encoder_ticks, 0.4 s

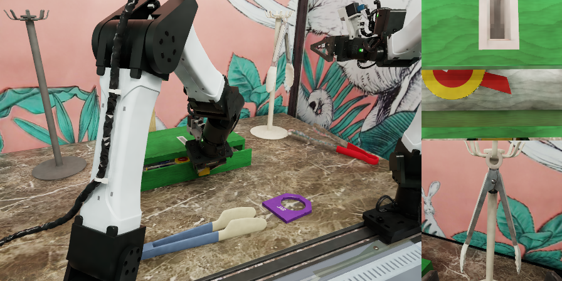R joints -30 78 48 32 -49 0, 406 -388 320, 95 32 0, 32 -95 0, 79. L joints -49 113 71 -26 -25 -47, 335 25 40, 53 2 -85, 5 -100 1, 30. Camera -320 291 410, 84 -37 -38, -40 -91 0
1708,2941,2594,2407,1494,2053,79,1491,3330,2857,1751,1762,1518,30

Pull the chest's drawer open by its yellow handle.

1708,2941,2594,2407,1494,2053,78,1395,3267,2773,1706,1743,1405,0
